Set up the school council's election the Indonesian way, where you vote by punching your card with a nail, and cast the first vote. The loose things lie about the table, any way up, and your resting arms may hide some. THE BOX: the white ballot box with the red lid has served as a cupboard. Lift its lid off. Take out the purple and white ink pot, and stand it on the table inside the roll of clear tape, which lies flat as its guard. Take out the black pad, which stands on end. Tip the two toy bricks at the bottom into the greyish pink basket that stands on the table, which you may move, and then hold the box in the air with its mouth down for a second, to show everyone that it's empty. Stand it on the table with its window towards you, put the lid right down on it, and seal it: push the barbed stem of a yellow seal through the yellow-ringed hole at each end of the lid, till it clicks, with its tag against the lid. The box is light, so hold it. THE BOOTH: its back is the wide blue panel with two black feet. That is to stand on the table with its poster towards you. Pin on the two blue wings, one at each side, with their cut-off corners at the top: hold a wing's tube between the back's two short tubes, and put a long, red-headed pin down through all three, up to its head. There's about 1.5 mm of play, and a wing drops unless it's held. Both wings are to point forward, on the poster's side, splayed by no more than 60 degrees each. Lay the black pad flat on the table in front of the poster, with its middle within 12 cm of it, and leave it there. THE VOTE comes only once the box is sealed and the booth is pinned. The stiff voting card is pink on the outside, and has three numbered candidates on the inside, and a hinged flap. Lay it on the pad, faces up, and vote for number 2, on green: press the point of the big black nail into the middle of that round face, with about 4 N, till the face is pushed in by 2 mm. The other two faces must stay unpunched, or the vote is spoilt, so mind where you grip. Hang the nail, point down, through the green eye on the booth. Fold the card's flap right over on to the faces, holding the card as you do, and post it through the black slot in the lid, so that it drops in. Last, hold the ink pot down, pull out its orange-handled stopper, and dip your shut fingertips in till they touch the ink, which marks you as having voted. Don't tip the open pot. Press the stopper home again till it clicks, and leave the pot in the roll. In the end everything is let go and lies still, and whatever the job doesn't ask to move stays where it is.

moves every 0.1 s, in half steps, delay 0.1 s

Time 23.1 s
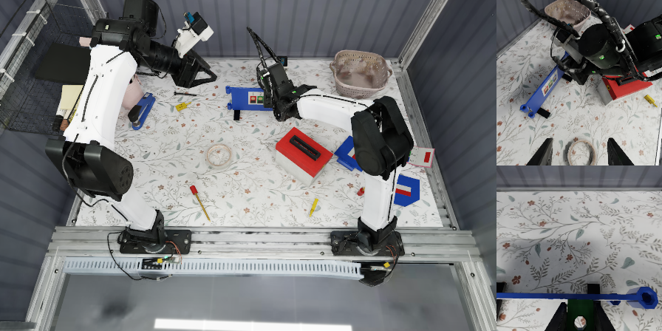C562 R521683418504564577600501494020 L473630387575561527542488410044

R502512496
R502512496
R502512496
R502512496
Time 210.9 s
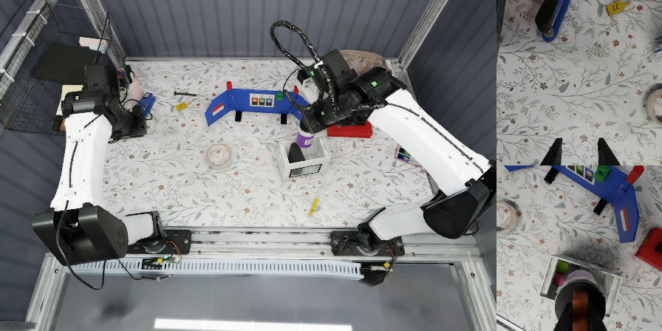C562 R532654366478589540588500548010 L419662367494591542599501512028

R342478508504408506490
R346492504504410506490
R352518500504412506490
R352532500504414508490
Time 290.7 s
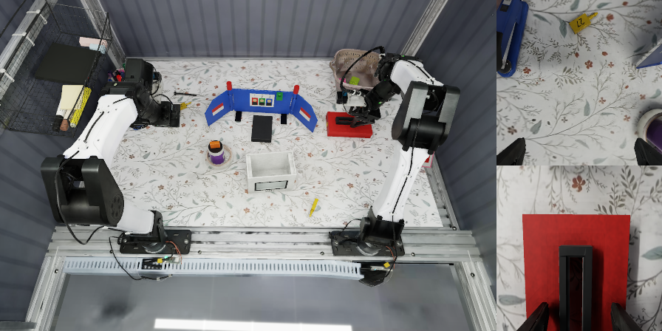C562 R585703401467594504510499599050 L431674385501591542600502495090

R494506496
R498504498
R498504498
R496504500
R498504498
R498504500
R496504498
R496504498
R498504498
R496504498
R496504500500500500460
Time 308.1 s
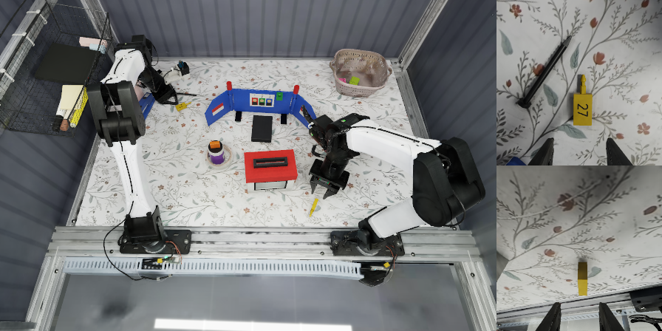C562 R547700332483594470587501451030 L430697426528594520549504413042

R498518492500498500500 L504520494
R493536484500496500500 L506526496
R487546487 L508528498
R486540497 L508526498
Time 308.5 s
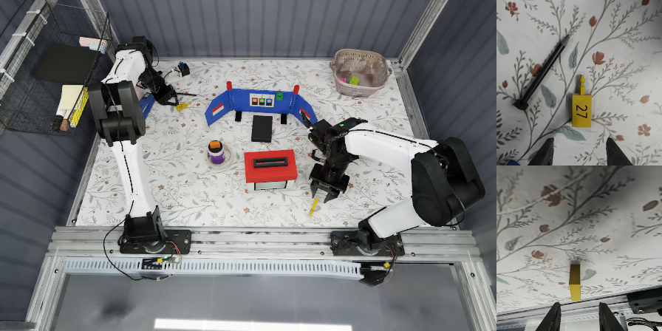C562 R547703329485593468588498453030 L430698426528594519549503413042

R484532505506498504500 L510530499498502498500
R483528511508500504500 L510534501
R486524507506500504500 L512538503
R488518507506500504500 L510538505
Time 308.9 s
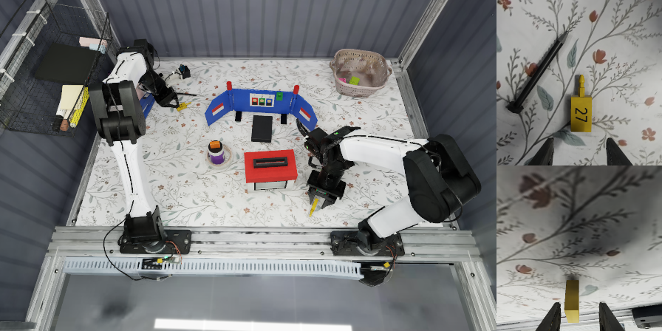C562 R546708327485593467589498454030 L430701426528594519549502413042

R490512509506500504500 L512532503
R491506510506500502500 L514528503
R492504508 L514526503
R492502508 L516528503
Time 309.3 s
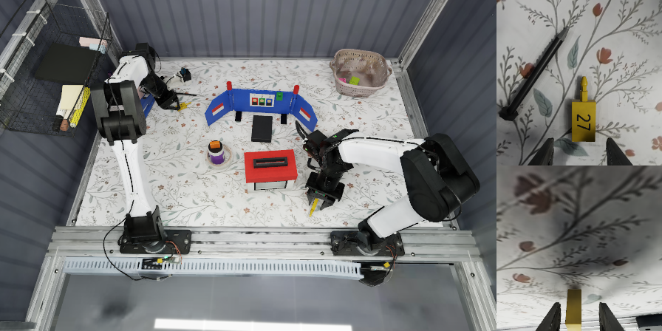C562 R546710327485593468589499454030 L430704427528594519549503413042

R494502508 L516526501
R494502508 L516526499
R494502508 L516524499
R494502508 L514522497
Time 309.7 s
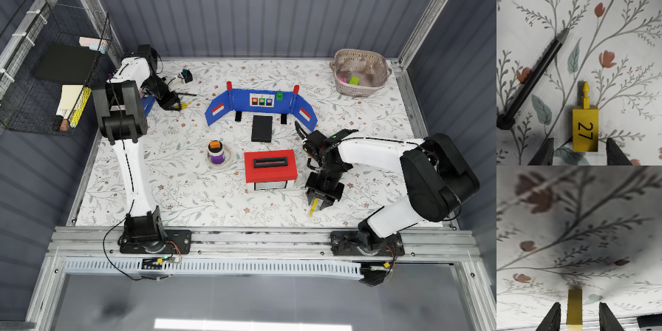C562 R546710327485593468589499454030 L430706427528594519548503413042

R494502508 L514520497
R494502508 L512516497
R496502506 L512514497
R498500506 L512514495
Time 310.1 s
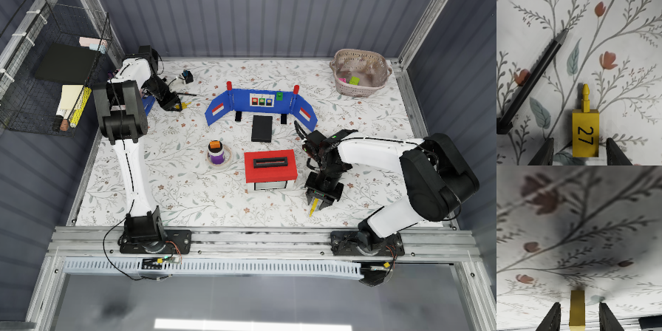C562 R545710327484594469589499454030 L431707427528594519548503413042

R500500504 L512512497
L512512495
L512512495
L512514495
L512514495
L512512495
L512512495
L512512495
L512512495
L512512495
L512512495
L512512495
L510512495
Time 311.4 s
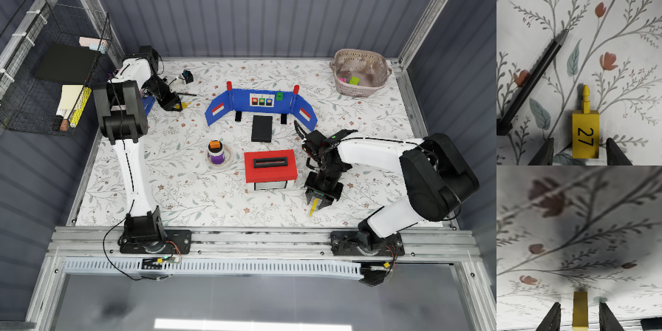C562 R545710328484594469589500454030 L431708427528594519548503413042

L506510496
L502506498
hold
hold
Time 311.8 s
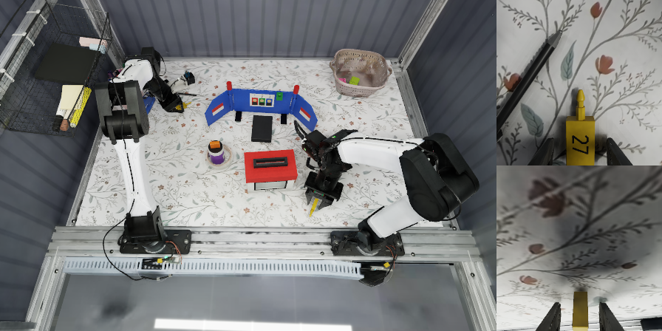C562 R545710328484594469589500454030 L432709427529594518549502413042

R498500502500500502470 L500500500500500498460
R500500502500500502470 L500500500500500498460
R500488500500500500490 L500490500500500500480
R500478498500500500491 L500480500500500500480
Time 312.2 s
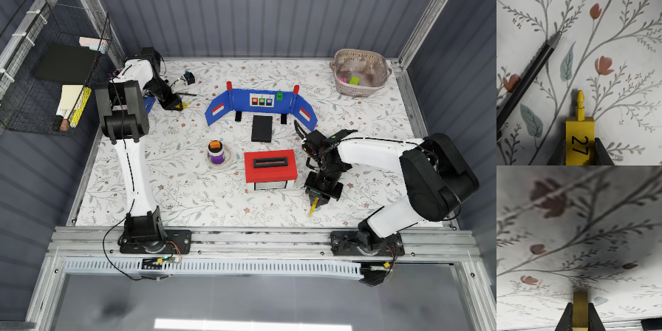C562 R545710328484594469589500454009 L432709427529594518549501413021

R500458498500500500491 L500460500500500500480
R500442500500500500491 L500440500
R500444500 L500436502
R504454496 L500442500
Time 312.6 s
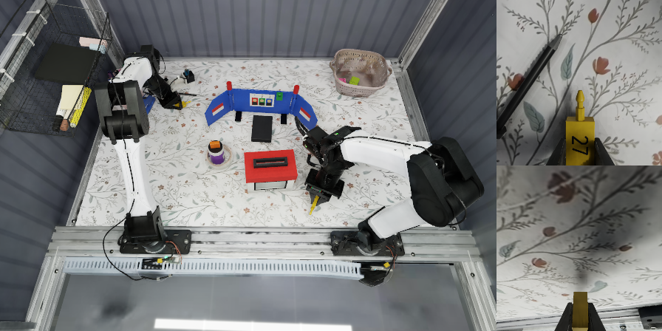C562 R544706329483594471589502454009 L432706427529594517549501413021

R507470490494502498491 L500454496
R506476492 L500458498
R502470506494514498491 L505446490
R499462522494528496491 L511434481504502500490
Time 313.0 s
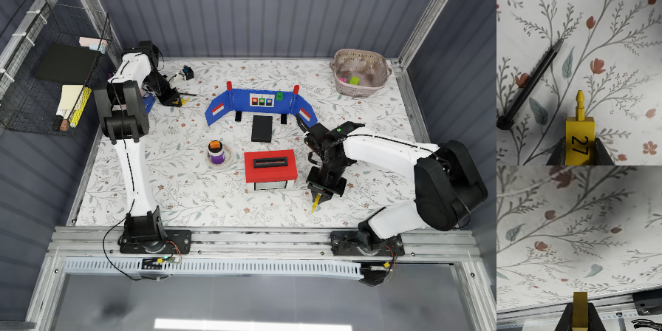C562 R545702328484594469589500453009 L432703427529594516549500413021

R503444550488562493491 L522400453504506498490
R505432566481590487491 L532364426506510498490
R508438576471612485491 L539336402508512498490
R508450576465624484491 L542328388510514495490
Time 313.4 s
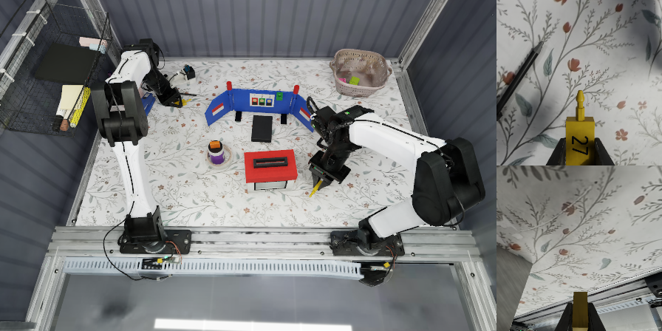C562 R546694339478594474570497429009 L435695420530594514547498412021

R505472564461620486491 L541344372506514496490
R499484558461612488491 L537366360502516496490
R484490535470580494491 L532386350500516496490
R471492518478552497491 L530396344500518496490
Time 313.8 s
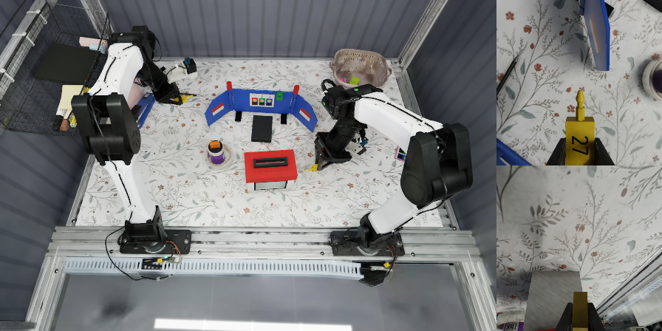C562 R548690351470592477520482404009 L442673403533593515542500409021

R468492504486530499491 L534418344498518496490
R468494500490516501491 L540438346498520496490
R476494501494510502491 L553474361492522494490
R484496505496506502491 L560500379490524495490
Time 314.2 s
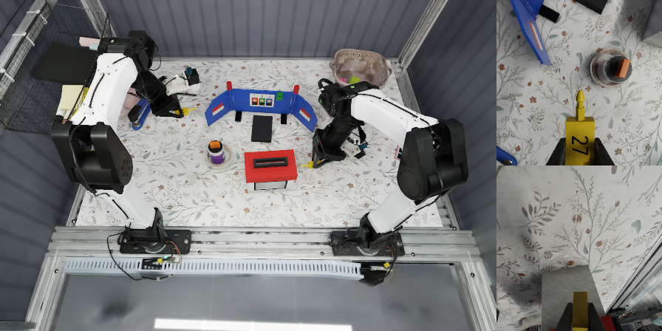C562 R545690352468592476505476403009 L448663380536593510534497406021

R488494505496504504491 L573534402486526495490
R490494505 L582556420486526495490
R490494505 L586572425486524495490
R490496505 L586580427488524495490
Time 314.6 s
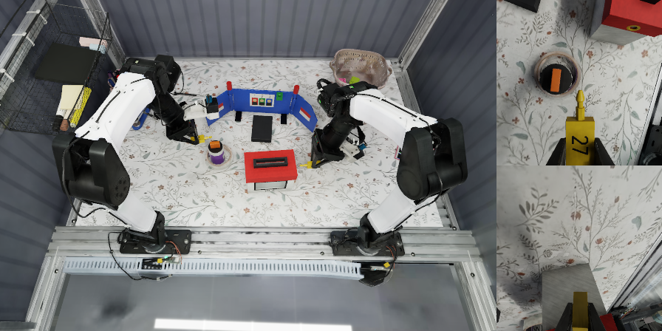C562 R545690352467591476503475403009 L461672363536593492519484403021

R492496504 L579572432492520496490
R492496504 L571562438494516496490
R492494504 L558534469500508496490
R492494504 L550512491502500494490
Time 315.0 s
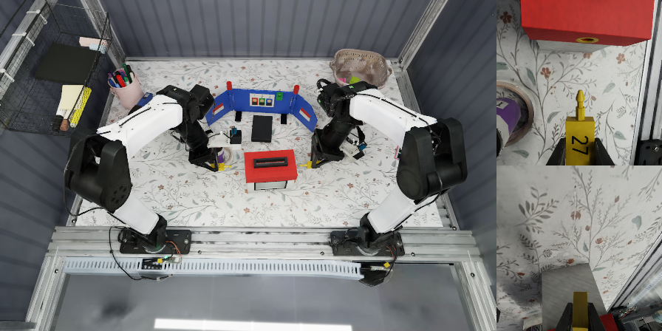C562 R544690352467591475503475403009 L473686349533592478505475403021

R492494504 L536496508504496494490
R492496504 L528492509504496496490
R492496502 L516488507504498496490
R494496502 L510486507
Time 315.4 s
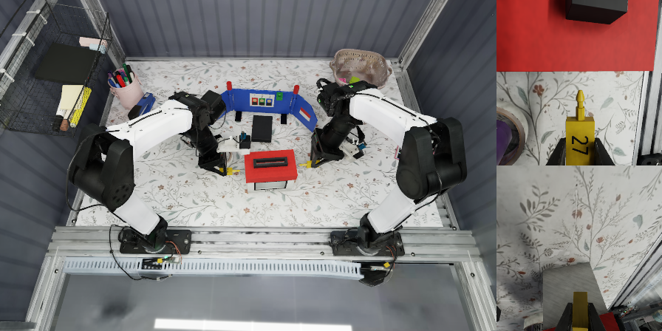C562 R544690352467591475503475403009 L478688349534591477505474403021

R494496500 L507484510504498496490
R494496500 L506484508504498496490
R496496500 L506484508
R496498500 L504484508504500496490
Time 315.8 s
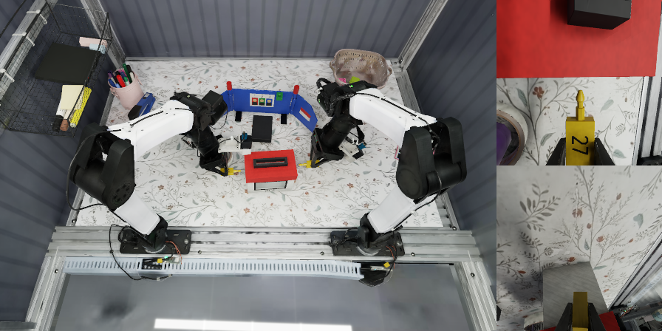C562 R544690352467591475503475403009 L478689349534591478505474404021

R496496500 L504484508506500496490
R496496500 L504484506504500496490
R496496500 L504484506504500496490
R496496500 L504484506
R496496500 L504484506
R496498500 L504484506
L504484506
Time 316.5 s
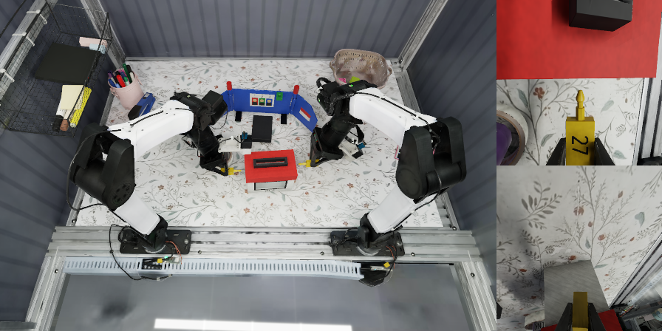C562 R544690353466591476503475403009 L479689349534591478506474404021

R500500496 L504484506
R500500496 L502484506
R500500496 L502486504
R500500496 L498490500
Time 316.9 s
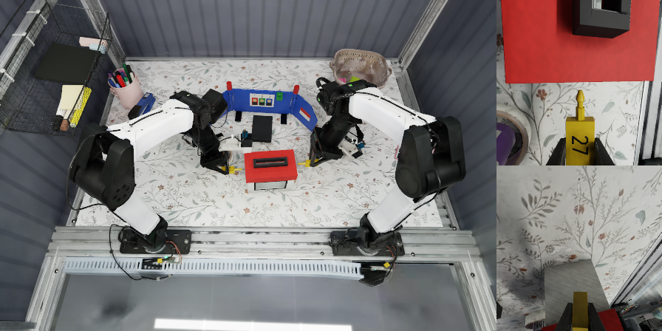C562 R543690353466591475503475403009 L479688350535591479505475403021

R500500496 L498492498
R500500496 L498494498
R502500496 L498494498
L498494498
L496494498
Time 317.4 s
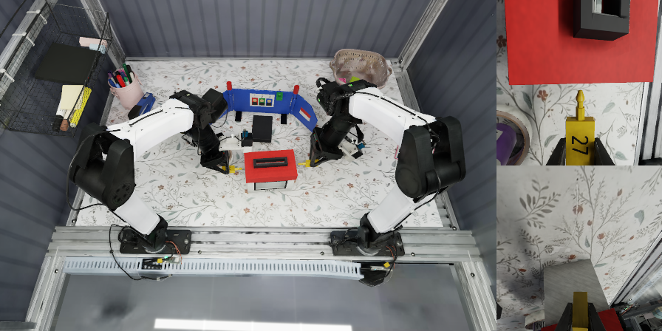C562 R543690353466591475503474403009 L479687350535591479505475403021

L498494498
L498494498
L498494498
R496500498500500498491 L502492500
R490500499500500496491 L508490500500500502490
R490500499 L508492500
R494500502 L504496498
L498502496
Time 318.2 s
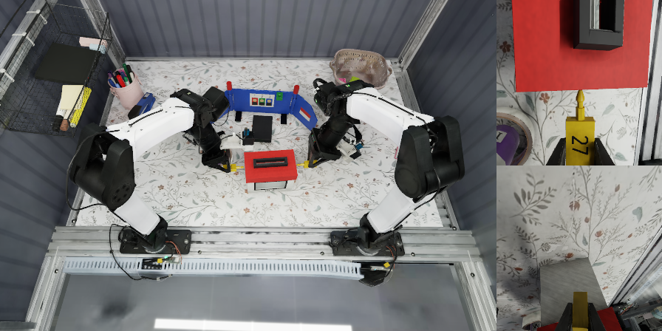C562 R542689352466590474503474404009 L481686350536591480505476403021

L496502496
L498502496
L498502496
L498502498
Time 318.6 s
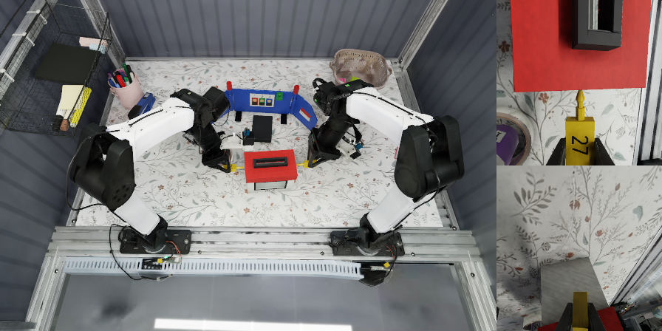C562 R542689352466591474503474404009 L481686350536591479505476403021

L498502498
L498502498
L498502498
hold
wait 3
